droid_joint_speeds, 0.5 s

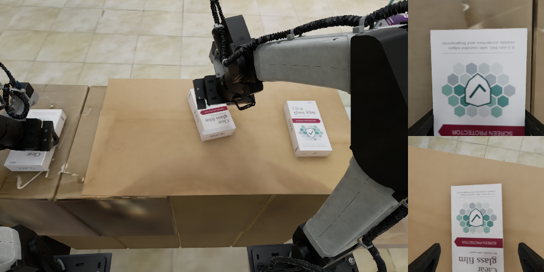R joints 20 99 61 -24 -1 10, 379 -95 70, 43 19 -88, 21 -97 -10, 93. L joints 25 90 42 -20 10 25, 299 343 22, 40 -2 -92, -5 -100 0, 81. Camera -52 -20 558, 55 -6 -84, -5 -100 4

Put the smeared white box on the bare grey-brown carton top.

[0.00, 0.00, 0.00, 0.01, 0.00, 0.00, 0.00, 0.01, 0.00, 0.00, 0.01, 0.00, 0.00, 0.16]
